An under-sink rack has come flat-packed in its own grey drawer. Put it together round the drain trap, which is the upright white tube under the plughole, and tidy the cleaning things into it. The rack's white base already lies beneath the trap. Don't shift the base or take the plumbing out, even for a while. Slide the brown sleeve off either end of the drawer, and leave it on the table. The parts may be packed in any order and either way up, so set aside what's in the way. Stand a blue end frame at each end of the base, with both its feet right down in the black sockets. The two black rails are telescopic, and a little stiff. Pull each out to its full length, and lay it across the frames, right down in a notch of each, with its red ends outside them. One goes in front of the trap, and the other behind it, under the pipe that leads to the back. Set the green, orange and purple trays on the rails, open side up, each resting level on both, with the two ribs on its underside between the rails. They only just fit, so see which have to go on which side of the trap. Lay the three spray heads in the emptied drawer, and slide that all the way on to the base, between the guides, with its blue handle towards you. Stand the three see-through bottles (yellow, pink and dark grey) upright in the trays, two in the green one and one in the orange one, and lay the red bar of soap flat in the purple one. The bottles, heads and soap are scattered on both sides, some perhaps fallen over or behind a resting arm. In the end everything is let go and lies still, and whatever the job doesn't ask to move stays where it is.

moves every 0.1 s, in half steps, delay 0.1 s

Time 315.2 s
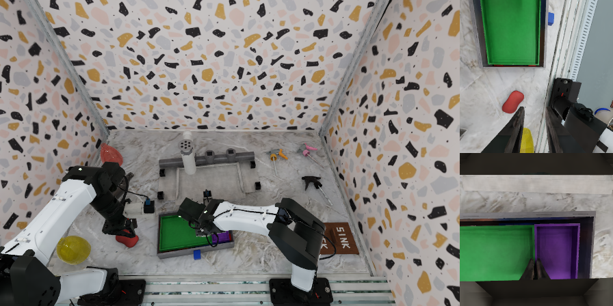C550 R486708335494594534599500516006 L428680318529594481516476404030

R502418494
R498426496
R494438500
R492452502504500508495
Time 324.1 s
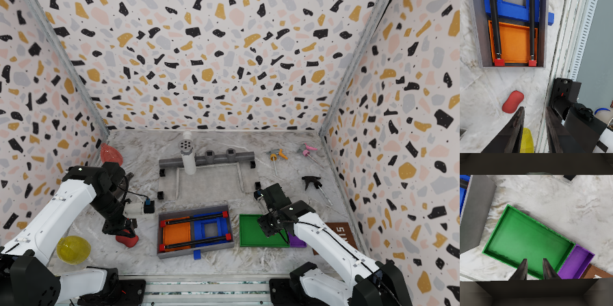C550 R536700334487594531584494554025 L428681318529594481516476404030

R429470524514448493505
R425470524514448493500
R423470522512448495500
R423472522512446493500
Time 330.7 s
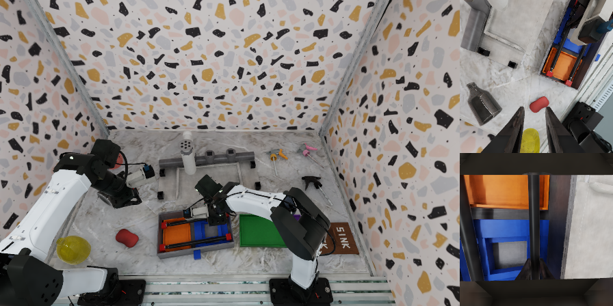C550 R485709344472595514481481596014 L427671343528594517551500414030

R498440508506502504490
R498446508506502504490
R499452510508502504490
R499456510508500506490
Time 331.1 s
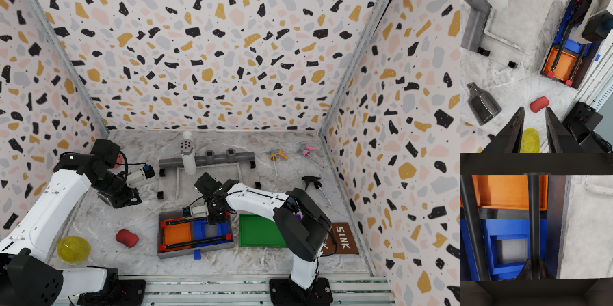C550 R485706343473595513481482596014 L427671343528594517551500414030

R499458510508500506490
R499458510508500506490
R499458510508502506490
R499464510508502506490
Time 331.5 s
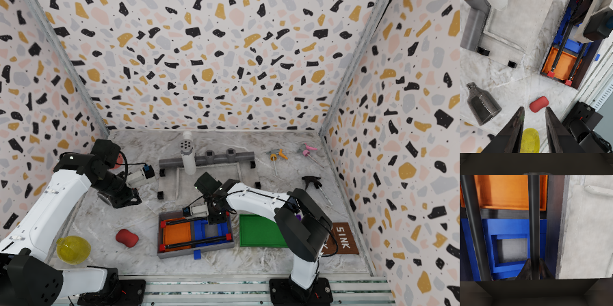C550 R485705343472595513481481596014 L427671343528595516551500414030

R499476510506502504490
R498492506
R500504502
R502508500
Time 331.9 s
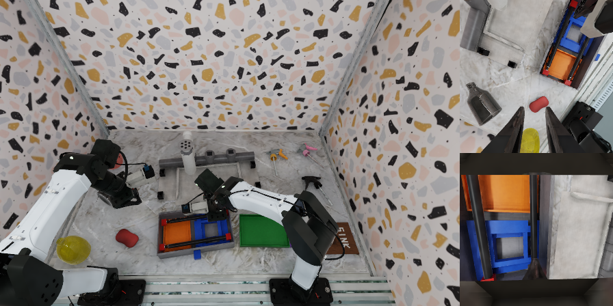C550 R484700345470594517482477596000 L427671343528595516551500414030

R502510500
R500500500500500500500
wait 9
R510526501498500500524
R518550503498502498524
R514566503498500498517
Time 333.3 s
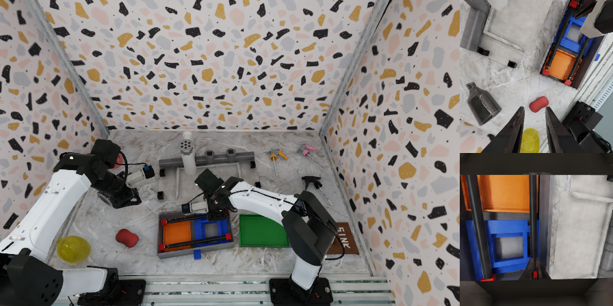C550 R485701345470594517482476595015 L427671343528595516551500414030

R506570506
R493562510
R489560511
R492546506
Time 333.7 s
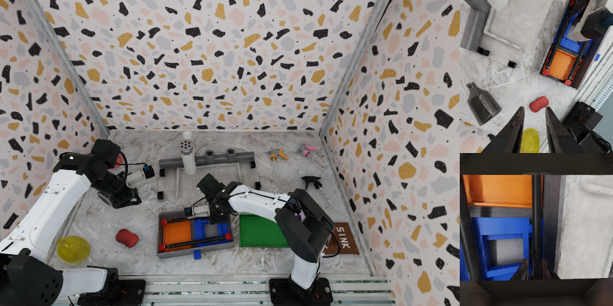C550 R485708345471594517482477596023 L427671343528595517551500414030

R498534502
R502524498
R504522496
R506524494
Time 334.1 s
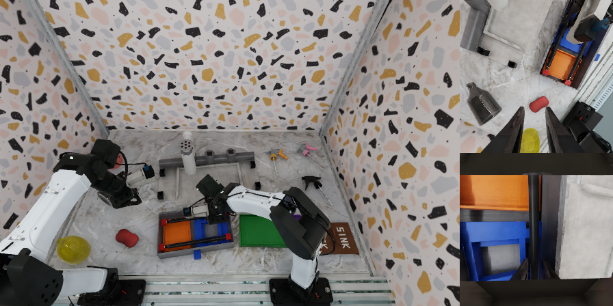C550 R484710347469593518482476595023 L427671343528595517551500414030

R508524494
R508522494
R504516496
R504514496496500498477
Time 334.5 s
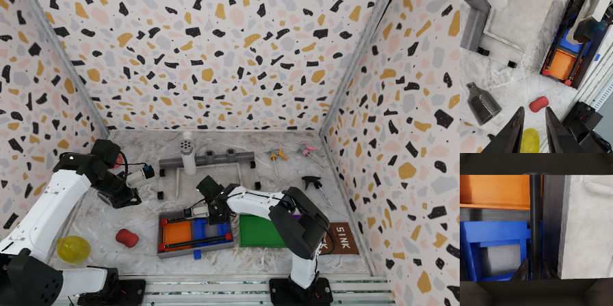C550 R484711346470594518482476595023 L427671343528595517551500414030

R506514496496500498477
R506512494496500498487
R506512494496500496487
R506510494496500496487
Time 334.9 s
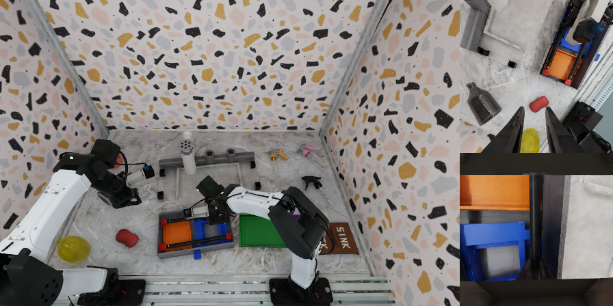C550 R484711347469593518482476595014 L427671343528595517551500414030

R506510494
R506486494
R508462494
R508440494
R504416496
R502424500
R500434502
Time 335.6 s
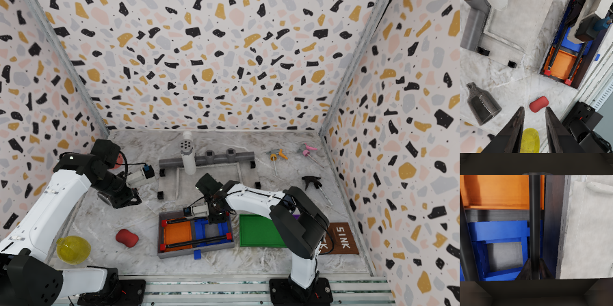C550 R485709345472595514481480596014 L427671343528595517551500414030

R500444504506502506490
R498448504506502506490
R496448506508502506490
R496448506508502506490
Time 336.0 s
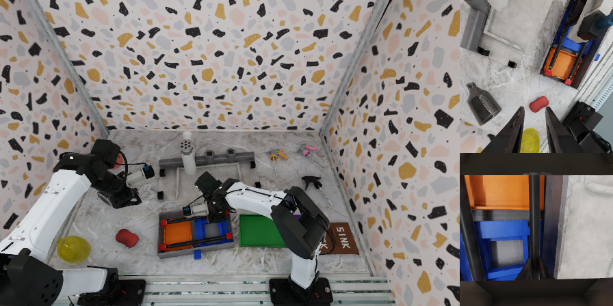C550 R485707345473595513481481596014 L427671343528595517551500414030

R496452508508502506490
R496466508506502504490
R496486506
R494500504
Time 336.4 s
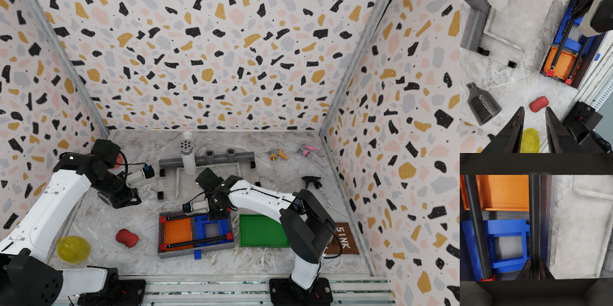C550 R485701345471595516481478596014 L427671343528595517551500414030

R496504502
R494504502
R494504502
R494504502
R494504502
R494504502
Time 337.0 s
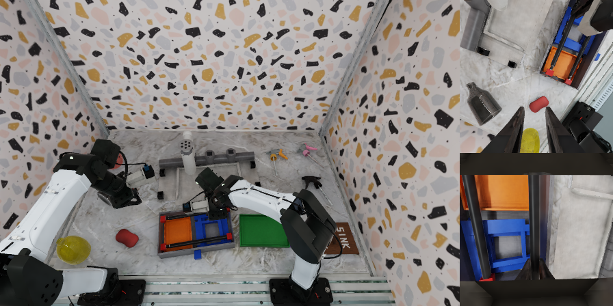C550 R485701346472594516482478596014 L427671343528595517551500414030

R496504502
R498504500
R498506500
R498506500
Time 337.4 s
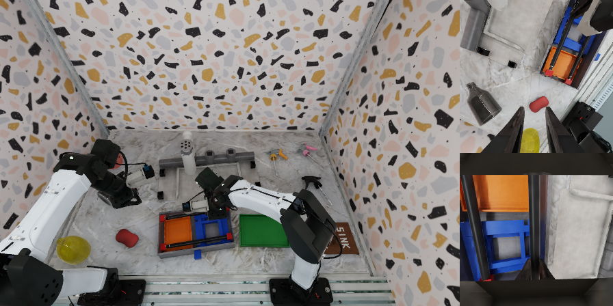C550 R485700346471594517482477596014 L427671343528595517551500414030

R500504500
hold
hold
hold
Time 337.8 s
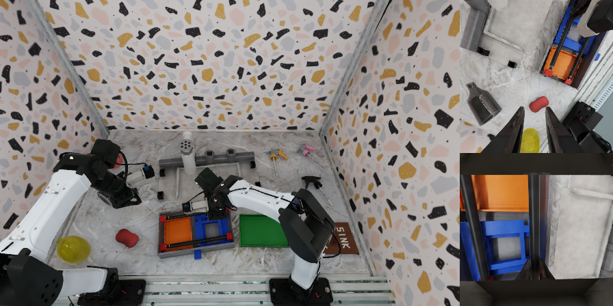C550 R485701346471594516482478596014 L427671343528595517551500414030

R526490505 L521516483496508500500
R555482511500502502490 L542530468492516500500
R581474516500504502490 L557546453488522501500
R570476506 L542540464488516501500
R568474498500498500490 L540542466488514501500
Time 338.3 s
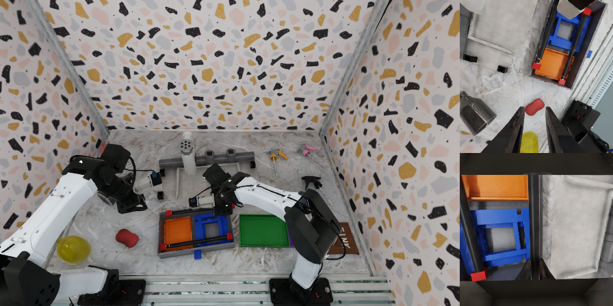C550 R492699350471594518487477596014 L434674337529595510542497409030

R572480494498498498490 L546544465490514501500
R588482493494498498490 L557556453486520501500
R574486492 L542542464490514501500
R574490492496498498490 L540540470490512499500
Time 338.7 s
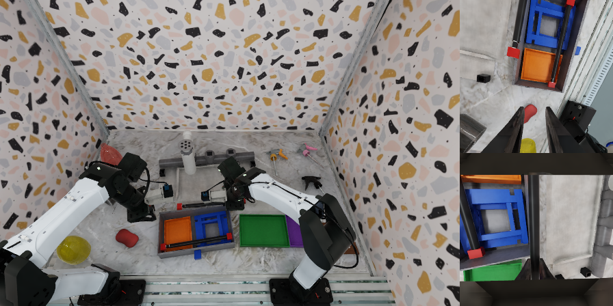C550 R502695354471594520490476597014 L441680331529596501531492405030

R575498488496496498490 L544544468488516499500
R588502489494496498490 L554554459484522499500
R570500490 L540546468484516501500
R566508490496496500490 L531556476488508501500
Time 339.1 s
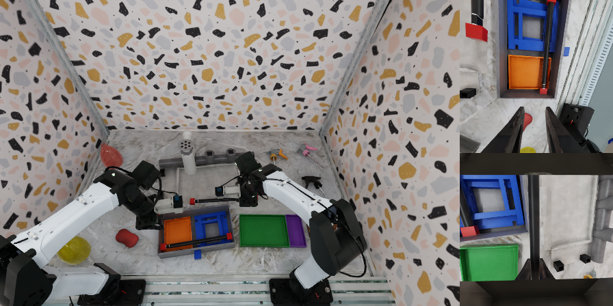C550 R514694356472594521493476597014 L448685326529596494521488403030

R567520488496496500490 L527566478492504500500
R580528490494496500490 L531580474492504500500
R560518493 L525562481492502500500
R552522493500494502490 L516538495
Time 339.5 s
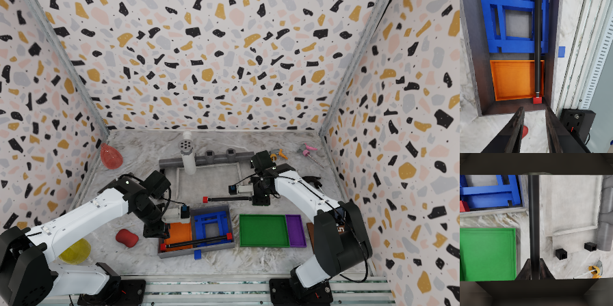C550 R526696358474594520496478598014 L452693321527596489516485402030

R554530493500494504490 L508520504
R566542494498496504490 L504516500
R552528495 L502516496
R544532498500496502490 L500516494494498502500
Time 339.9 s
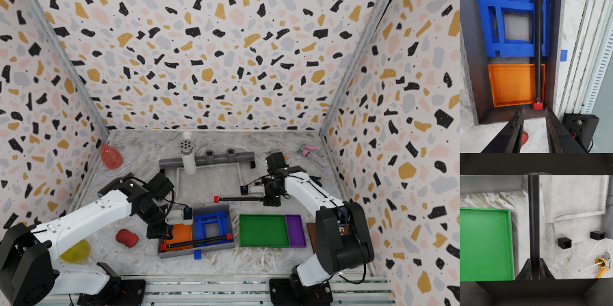C550 R536701360474594521499478598014 L454695322529595491516485402030

R546544497500496502490 L498516492494498502500
R556554495 L498512494
R548548491494498502490 L500506496
R530546490496494502490
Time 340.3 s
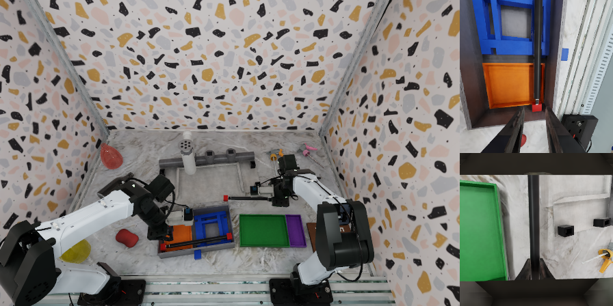C550 R545705362475594523501477597014 L454697321528595489517483403030

R515544489496492504490
R513546485496492504490
R513544483494494504490
R509532483496496504490
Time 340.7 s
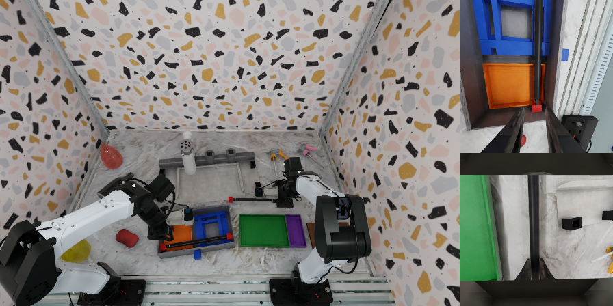C550 R549710363474594523500476597014 L454697321528595489517483403030

R501530482496496504490
R497530480494496504490
R495534476492496504490
R495534476492496504490
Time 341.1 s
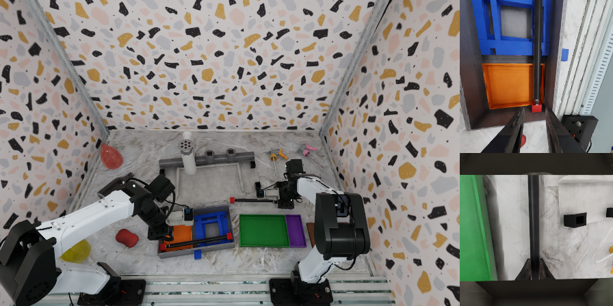C550 R550713364474594524500475597014 L454697321528595488517483403030

R495534474492496504490
R495530474492496504490
R497524476492496504490
R497520474492496504490
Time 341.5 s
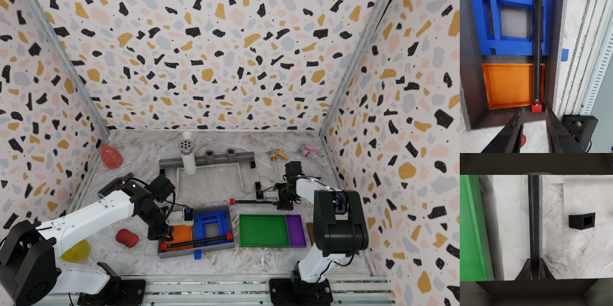C550 R550716364474594524500475597014 L454697321528595488517483403030

R497516474492496502490
R496516472492498502490
R496516472492498502515
R496516472492498502515
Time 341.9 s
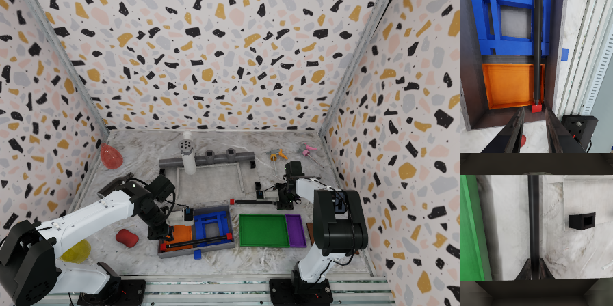C550 R550716364474593524499475597014 L454697321528595488517483403030

R497512476492498502513
R497510478494498502500
R497510478492498502500
R497510480492498500500
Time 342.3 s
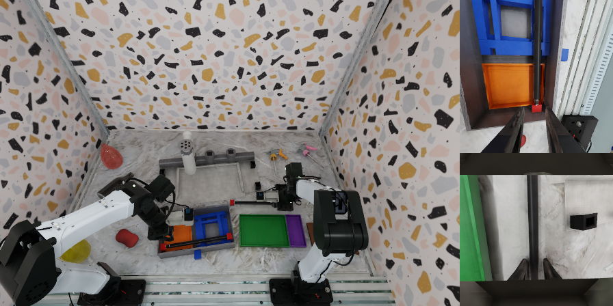C550 R550717364473593525499474597027 L454697321528595488517483403030

R497510480492498500500
R499510480492500500500
R501510480492500500500
R501510480492500500500
